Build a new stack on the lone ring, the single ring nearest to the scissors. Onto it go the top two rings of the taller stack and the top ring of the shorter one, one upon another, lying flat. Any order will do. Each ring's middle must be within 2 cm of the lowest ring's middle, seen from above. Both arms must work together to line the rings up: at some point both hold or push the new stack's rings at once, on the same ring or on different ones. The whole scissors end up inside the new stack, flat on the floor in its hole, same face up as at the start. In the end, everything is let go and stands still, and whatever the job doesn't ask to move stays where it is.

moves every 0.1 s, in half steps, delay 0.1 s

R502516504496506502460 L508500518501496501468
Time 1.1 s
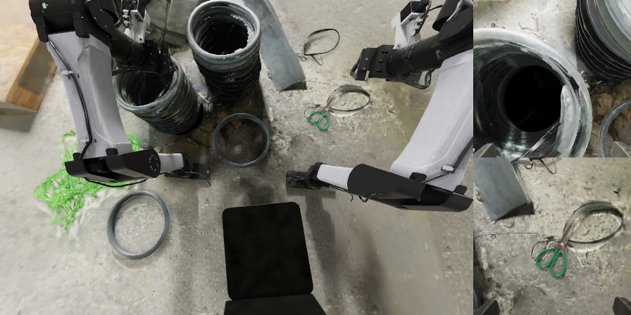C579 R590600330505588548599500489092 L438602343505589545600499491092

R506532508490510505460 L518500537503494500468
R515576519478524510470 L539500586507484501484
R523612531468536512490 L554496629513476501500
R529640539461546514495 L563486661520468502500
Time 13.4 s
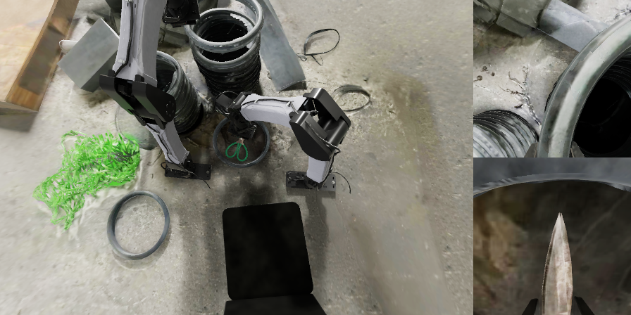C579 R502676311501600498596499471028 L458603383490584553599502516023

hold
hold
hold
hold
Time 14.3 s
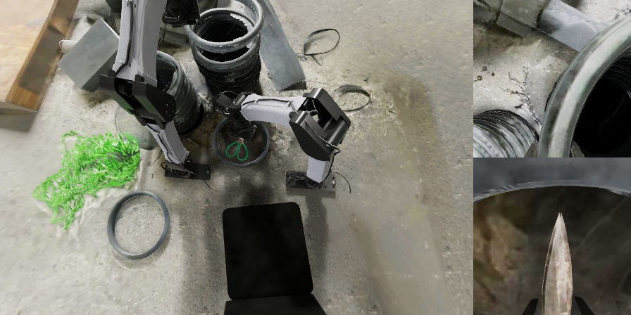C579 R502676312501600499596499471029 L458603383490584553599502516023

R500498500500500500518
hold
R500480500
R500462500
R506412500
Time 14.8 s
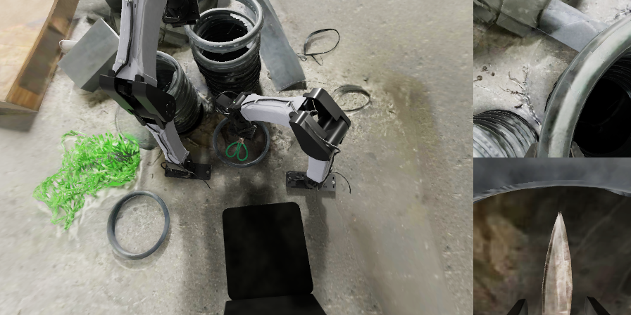C579 R502676311501600499596498471047 L458603383490584553599502516023

R513366501
R553344507506484508500
R597342506511468512500
R645370503513452512500
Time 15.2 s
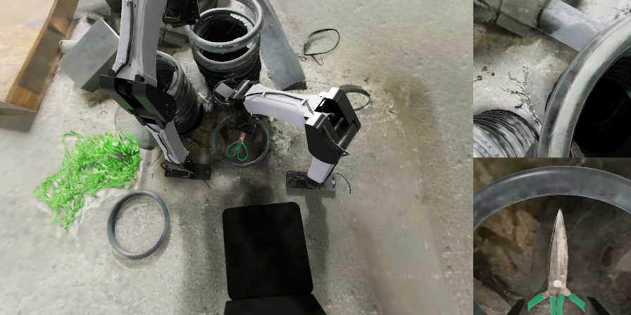C579 R505657315496600504596505473047 L458603383490584553599502516023

R664408496513440509500
R668436492512430508500 L504500480500504500490
R655442494512424511500 L510500461500508500490
R640440493514420515500 L521496417503520500490
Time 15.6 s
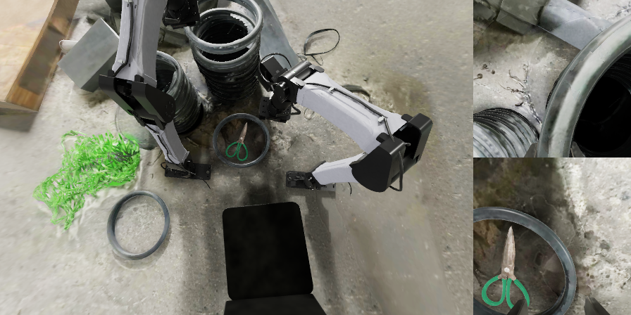C579 R535643319490599512599511493047 L457605380489586549599503516023

R628440491515416519500 L539482387510530498490
R602450484514420518500 L554476361512538495490
R581456481511424518500 L561472356514542494490
R542460483509434516500 L561480359512542492490
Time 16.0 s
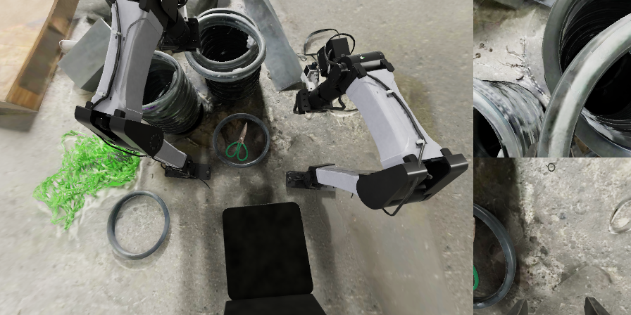C579 R559637321482598513597515518047 L462604355497586552600503500023

R515458489512446516500 L558494362507542495490
R493466493511460515500 L556518362503542497490
R483476493506472514500 L551536358497542500490
R480480496505482512500 L537584380493530502490
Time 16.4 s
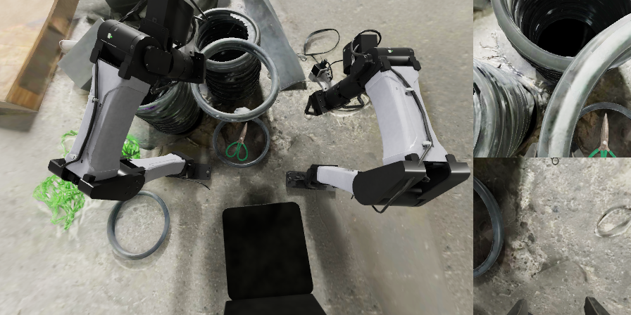C579 R563634320478597512592517536047 L471602333512582555597501477023

R480480498505488512500 L524620409495514503490
R482480500505492510500 L510652458
R482480500505494510500 L510656501504490501490
R486484501503496508500 L515644532511486494490
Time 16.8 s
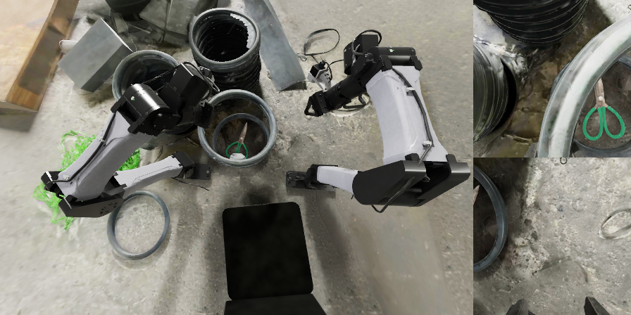C579 R562633320475596512590518540047 L472629313516588545592503462023

R489490498502496507500 L522634544515488489490
R493494499 L527612551518490486490
R496496499 L527596554518492486490
L526570552518492486490
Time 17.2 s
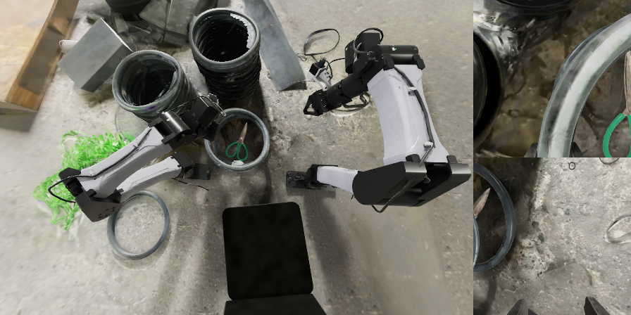C579 R561632319472595512588521542047 L471654314514588545593504465023

L525552547516494488490
L525536538514498491490
L520528531512498492490
L516522527510498495490
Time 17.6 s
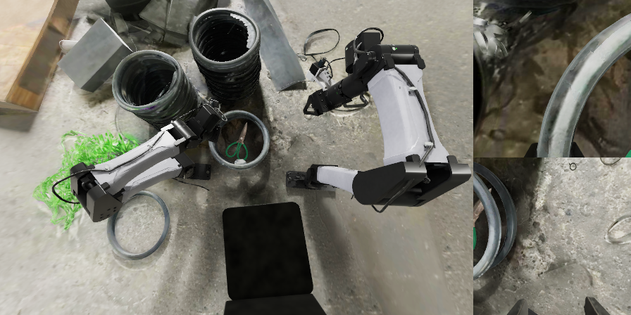C579 R561632319471595512588521542047 L473663316516586549594501466023

L514518523508498497490
L511514521507498498490
L510512519506498500490
L508512518
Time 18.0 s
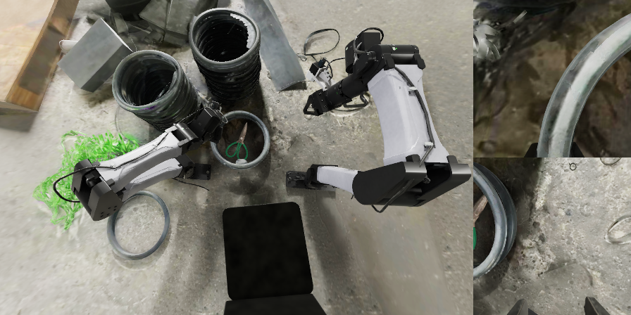C579 R561632319471595512588521542047 L474666317518585550594500466023

L507510517
L504508514
L504506514
L502506513
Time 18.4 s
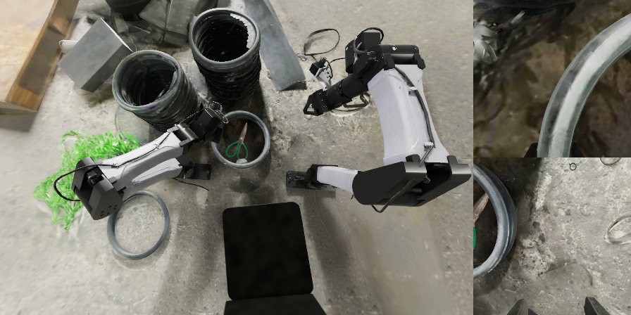C579 R561632319471595512588521542047 L474667318518584550594500466023

L502506513
L502504513
L501504511
L499504510
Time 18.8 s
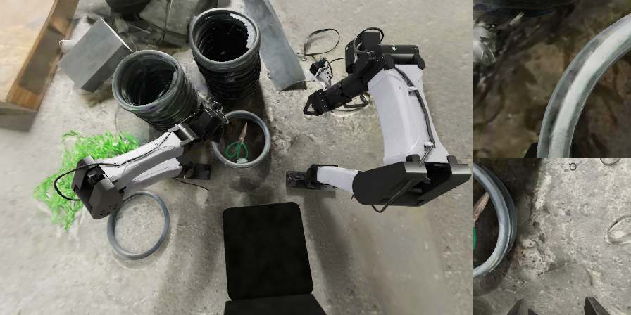C579 R561632319471595512588521542047 L475667319519584551594500466023

L496502507
L495502506
L492502503
L493500502
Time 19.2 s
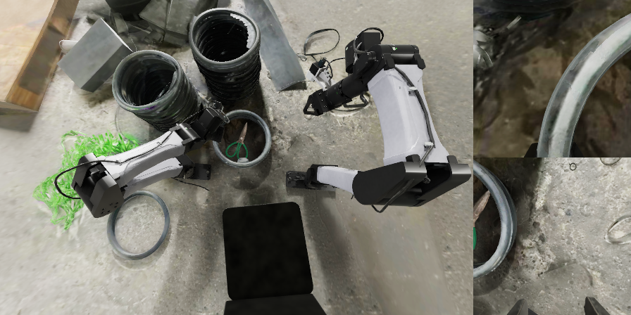C579 R561632319471595512588521542047 L476668319519584551594500466023

L493500502
L493500502
L493500502
L493500502
L494500500
L494500500
L494500500
L494500500
L494500500
L496500499
L496500499
L496502499
L496502499
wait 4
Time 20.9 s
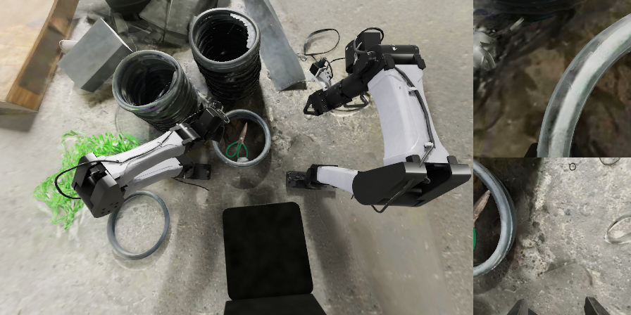C579 R561632319472595512588521542047 L475668320518584552594501466023

hold
L497500497500500500538
L497500497500500500538
L500500497499500499530
L506504490494504498500
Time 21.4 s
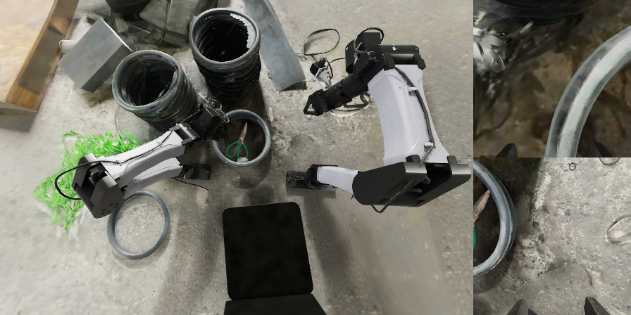C579 R561632319472595512588521542047 L474667321515582554595503469060

L508486488494506498500
L508466488494506498500
L510414495496506496500
L510372501496504496500
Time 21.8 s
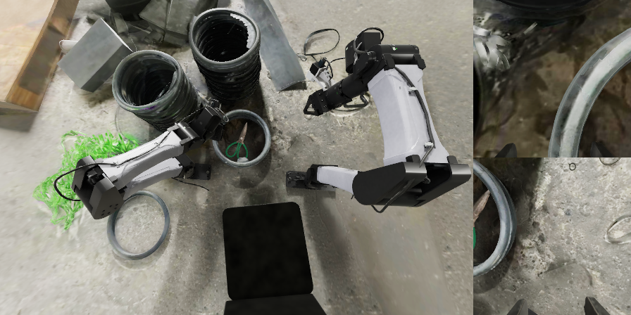C579 R561632319472595512588521542047 L474662321515582555595502470060

L502348510493500499500
L491350513489496503500
L482362514483494507500
L484370515481496510500
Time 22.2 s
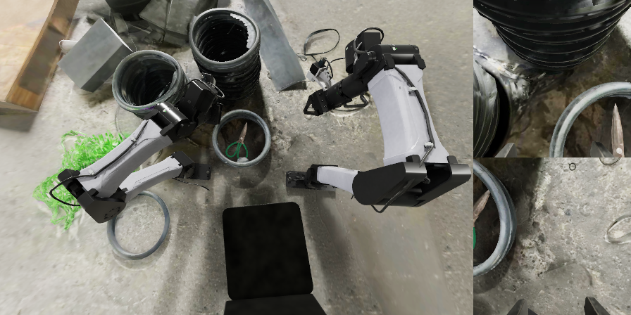C579 R561632319472595512588521542047 L474630329515578561597498478060

L482382532479496508500
L482392548481496507500
L475418579482496505500
L478444603483498504500
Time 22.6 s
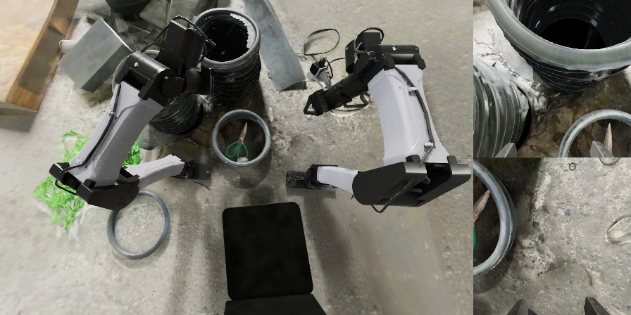C579 R561632319472595512588521542047 L469607341506579560599500490060

L479484626483500504500
L484508638486502501500
L487522644489504498500
L490522649493504496500
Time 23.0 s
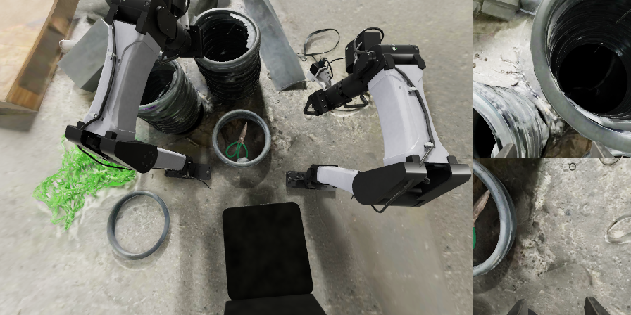C579 R561632319472595512588521542047 L461605364497583556600504501060

L497518636497506495500
L503516620498506493500
L509514583498508493500
L512512559498510493500
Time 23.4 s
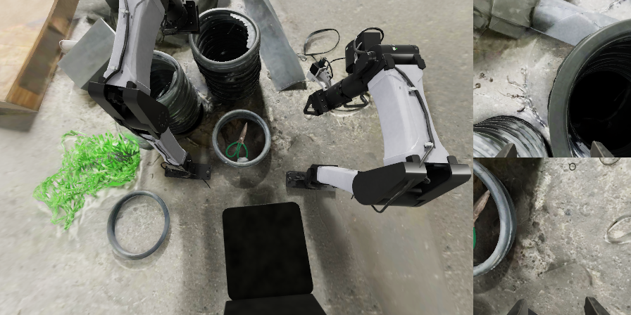C579 R561632319472595512588521542047 L457606385494583556600504505060

L517514526495512493500
L521514513494512495500
L522518506494512495500
L522520506494512495500
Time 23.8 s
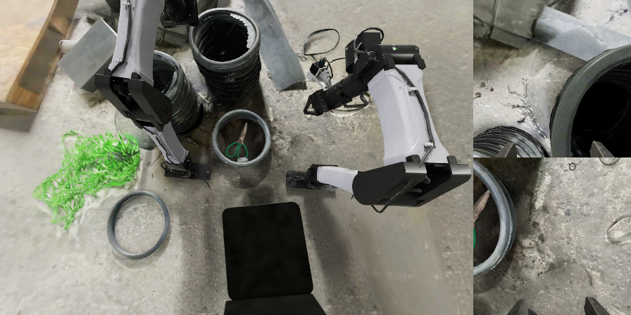C579 R561632319472595512588521542047 L456606388494582557600503506060

L522522506493512493500
L522522506493512493500
L519520506494510495500
L513512503496506496500
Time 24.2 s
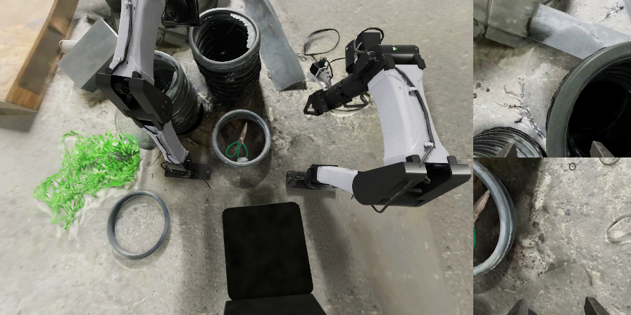C579 R561632319472595512588521542047 L458608388498584555600501502060

L507502501
L503496500
hold
hold
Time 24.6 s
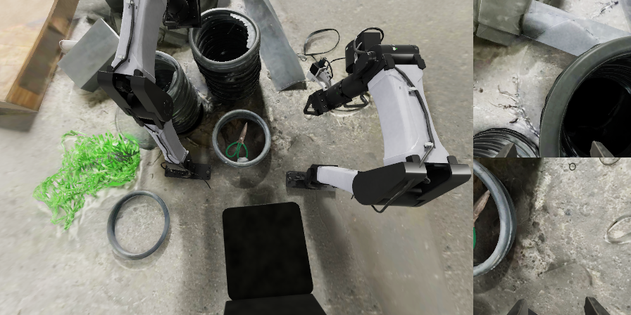C579 R561632319472595512588521542047 L459608389500584554600500500060

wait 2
L499522499
L499544499
L499564499
L499550501508500500500
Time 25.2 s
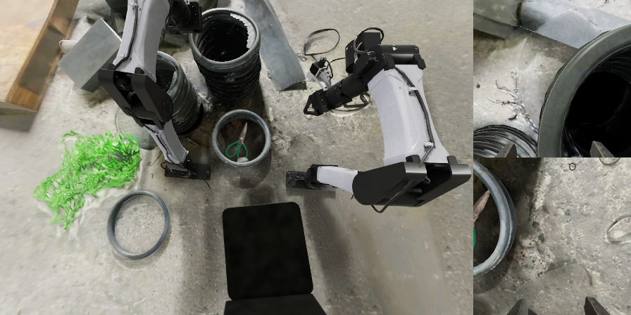C579 R561632319472595512588521542047 L458619387498588547600502501060

L500512508520500499500
L501484514524500497500
L502466515524500497500
L501464514521500497500
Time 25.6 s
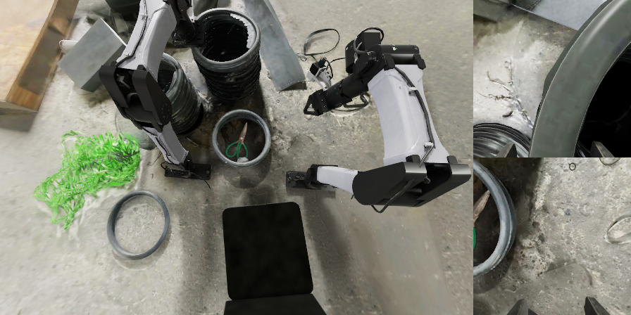C579 R561632319472595512588521542047 L458626387498588547600502501060

L500468508517500499500
L500472503514500499500
L500472500514500499500
L500472500514500499500
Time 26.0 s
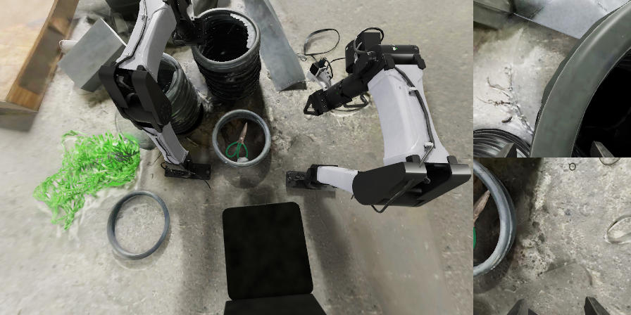C579 R561632319472595512588521542047 L458625388499587549600501501060

L500474500511500499500
L502480504508500500500
L502494504
L501504501
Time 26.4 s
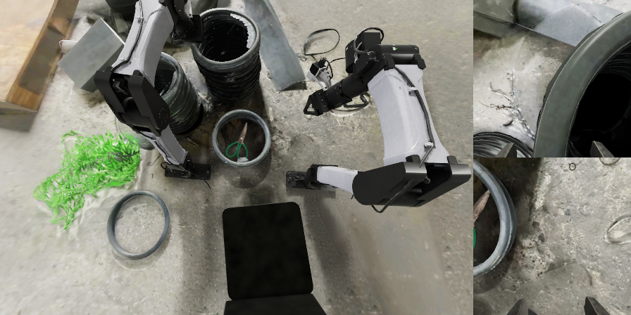C579 R561632319472595512588521542047 L458621388500584554600500500060

L500506500
L500506500
L499506499
L499506499
L499506499
L500504500
L500504500
L500504500
L499504499
L500504500500500500460
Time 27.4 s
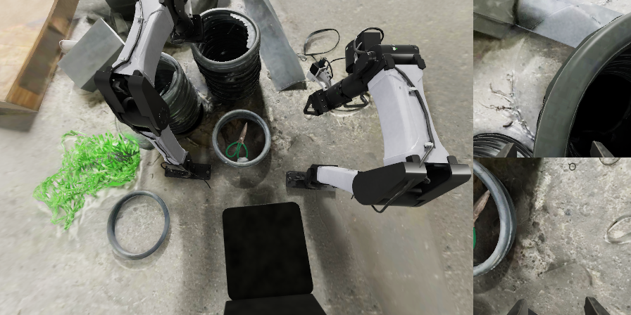C579 R561632319472595512588521542047 L458621388500584554600500500060

L500506500500500500460
L500506500500500500460
L500504500500500500480
L500504500500500500480
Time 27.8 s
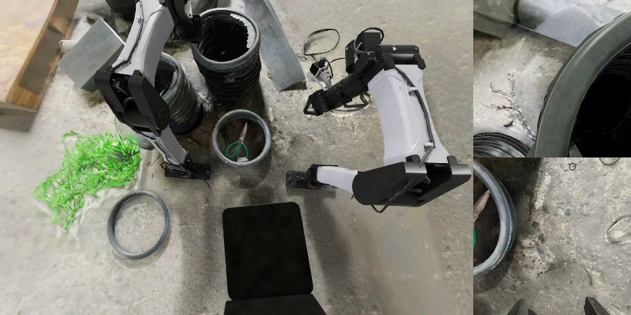C579 R561632319472595512588521542047 L458621388499584554600501501021

L500504500500500500480
L500492500
L500482500
L501454501
L501428501
L501418501
L501420501504498496490
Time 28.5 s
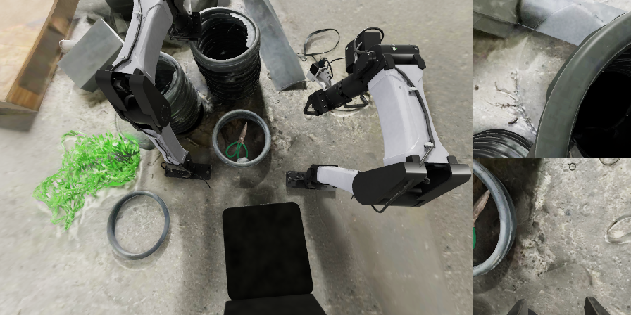C579 R561632319472595512588521542047 L458616388498585553600503500021

L503444497504498496490
L504466498
L503480500
L504478504504498496490
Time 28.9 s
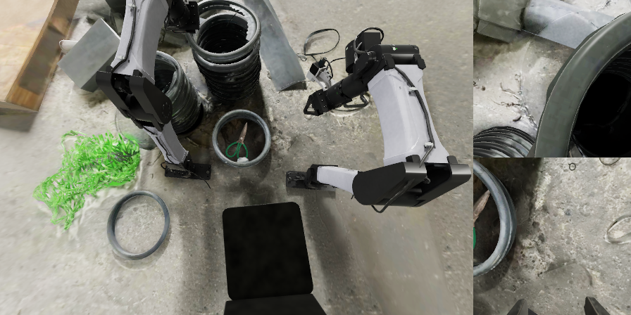C579 R561632319472595512588521542047 L458612387497586552600503499021

L505472510507498495490
L506470511508498494490
L505472510508498494490
L505480507505498494490
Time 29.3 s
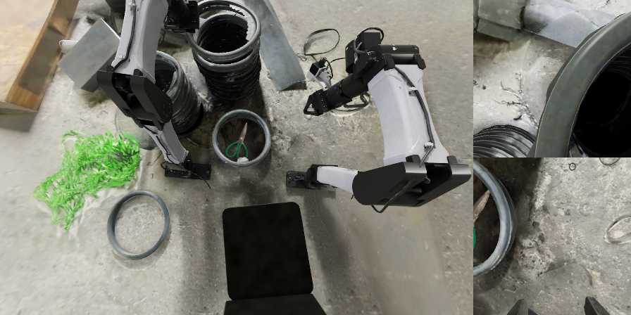C579 R561632319472595512588521542047 L458610388498585553600503499021

L503490503502498494490
L504494501
hold
hold
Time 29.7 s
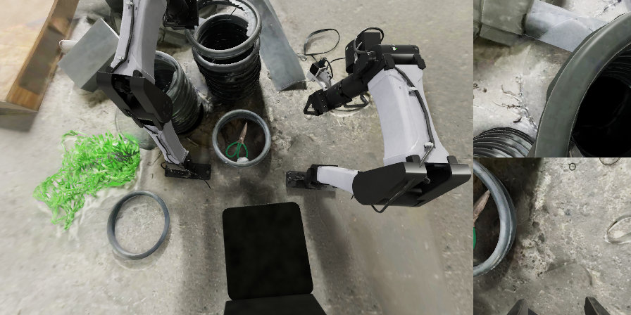C579 R561632319472595512588521542047 L458609388498584554600502500021

hold
hold
hold
hold
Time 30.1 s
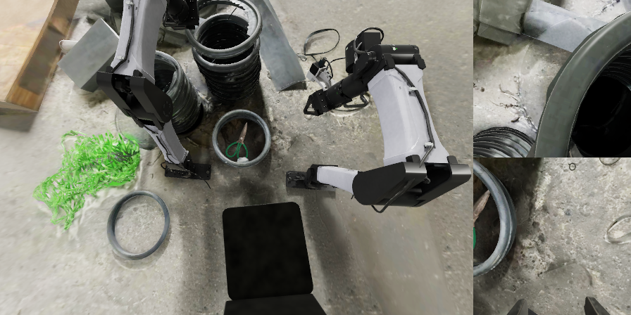C579 R561632319472595512588521542047 L458609388499584554600501500021

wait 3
L502500483501502501490
L508502464501504501490
L519502415501512501490
L531486372506518500490
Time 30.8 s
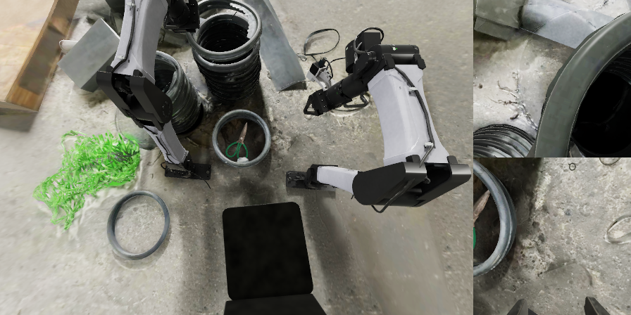C579 R561632319472595512588521542047 L458614384499587549600502500021

L545460344513524498490
L553446338520528496490
L552458340520528496490
L546484340513526498490
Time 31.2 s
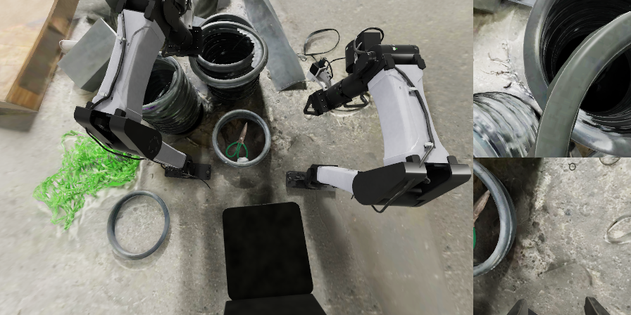C579 R561632319472595512588521542047 L465609357506586551599501487021

L543500340507524498490
L536508339501522501490
L525536343500518506490
L512564351499514507490
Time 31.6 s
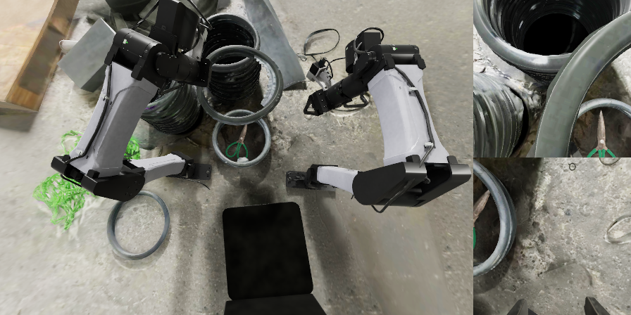C579 R561632319472595512588521542047 L476608331520583552595497468021

L495616397499502510490
L483648447502492510490
L479660497506484508490
L492648527516484501490
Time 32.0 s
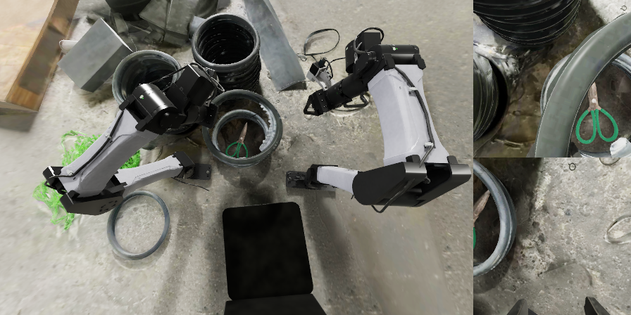C579 R561632319472595512588521542047 L474631313516589543593501463021

L507616541521490492490
L514594547525494487490
L515566546525496487490
L515552540523498489490
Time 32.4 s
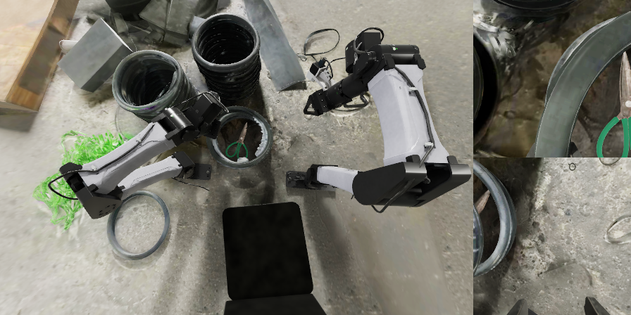C579 R561632319472595512588521542047 L473651315513589543594502466021

L515536532522500490490
L509530526519500493490
L505524521517500496490
L504520520515500498490
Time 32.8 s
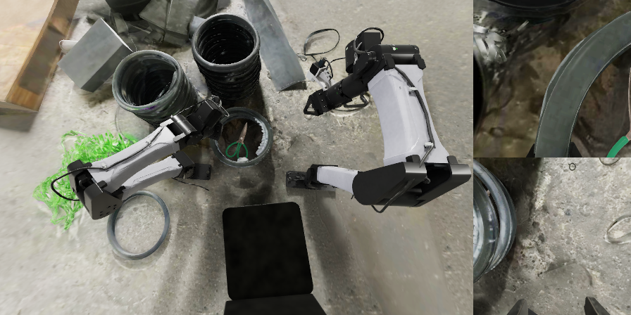C579 R561632319472595512588521542047 L475658317517587547594499467021

L501518517514500499490
L499518516513500501490
L498518514511500502490
L497518513511500502490
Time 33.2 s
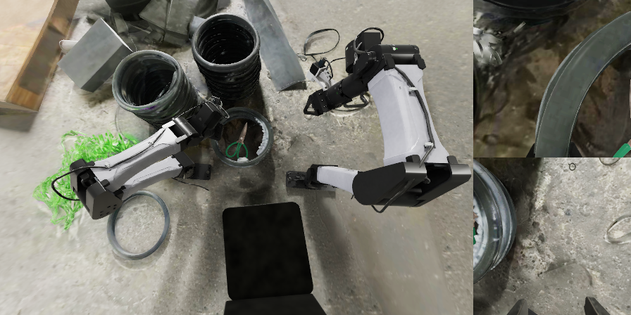C579 R561632319472595512588521542047 L476660317518586548594499467021

L495514512511500502490
L495512512511500502490
L495508512511500502490
L495506512510500504490
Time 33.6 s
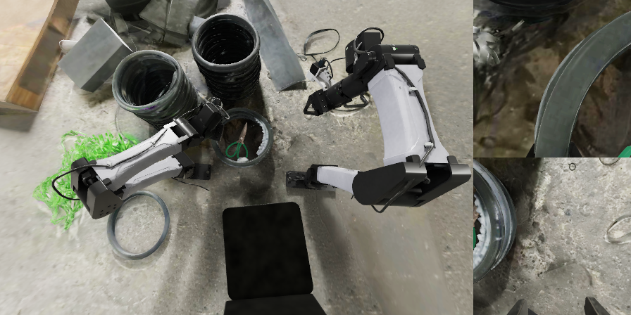C579 R561632319472595512588521542047 L476661318518586548594498467021

L495508512510500504490
L494508510510500504490
L494506510509500502490
L495500509507500504490
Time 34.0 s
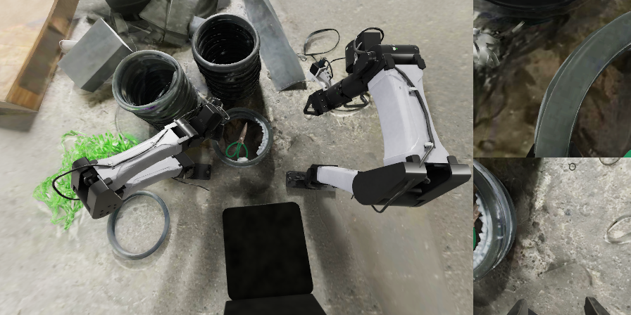C579 R561632319472595512588521542047 L476662318518585550594499467021

L493500505
L495500503
L493500502
L493500502
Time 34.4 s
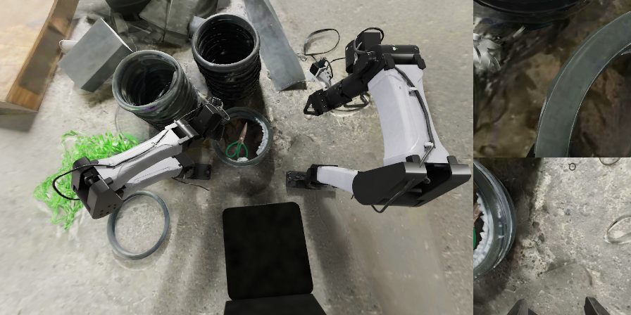C579 R561632319472595512588521542047 L476662319518584551594500466021

L494500500
L494500500
L494500500
L494500500
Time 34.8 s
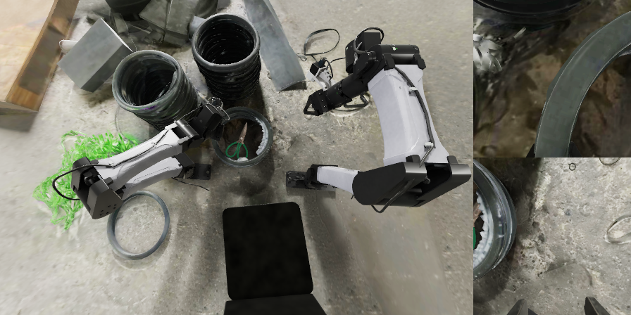C579 R561632319472595512588521542047 L476662319518584552594500467021

L496502499
L496502499
L496502499
L497502497499500501540
L497500497499500501540
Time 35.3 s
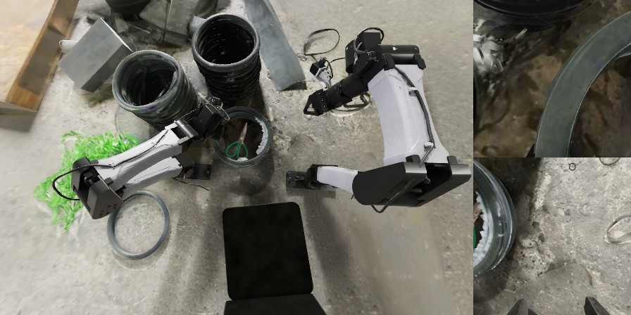C579 R561632319472595512588521542047 L475662319517583552594501467028

L497502497499500501532
L500506492
L500488492494502500500
L500468492494502500500
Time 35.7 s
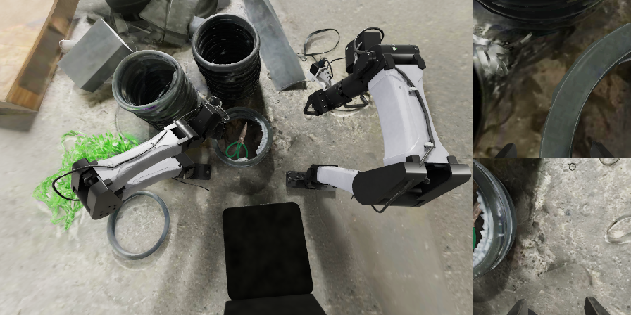C579 R561632319472595512588521542047 L475661320517582554595502468060

L494416492494498500500
L491372492494496500500
L467348489490478502500
L437354484483462507500
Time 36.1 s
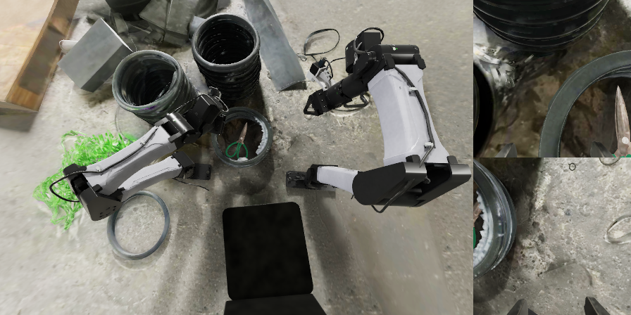C579 R561632319472595512588521542047 L477640323521579558596497471060

L409368478478448513500
L395380476474442514500
L372404475473436516500
L350420476471432514500
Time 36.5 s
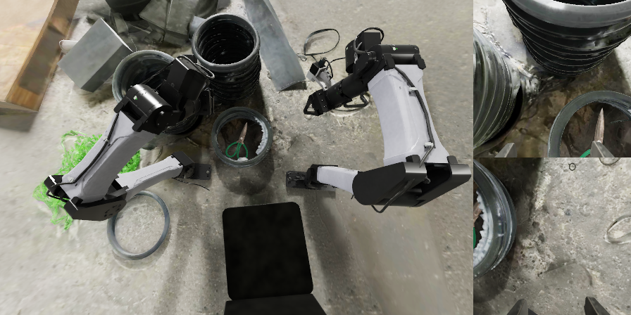C579 R561632319472595512588521542047 L467613325506579561600493499060

L327458475470432513500
L320480474474438509500
L327512475472450504500
L346526481474464499500
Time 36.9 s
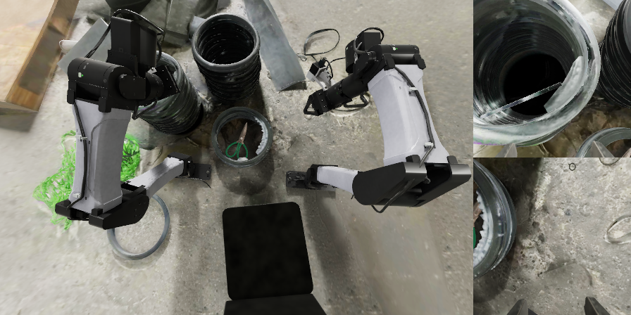C579 R561632319472595512588521542047 L433605325475582552588498547060

L362526495478474494500
L372524515485480492500
L390516531494486492500
L403506537501490493500
